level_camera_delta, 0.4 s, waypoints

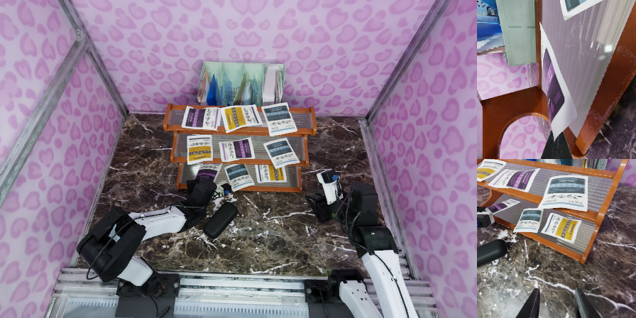R 230 770 338, -45 58 68, 88 14 46, 34. L -155 892 451, -12 53 84, 7 85 -52, 0. Camera 973, -1 85 53, 100 1 0

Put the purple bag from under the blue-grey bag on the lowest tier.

R500500500500500500500 L501509516502500501500
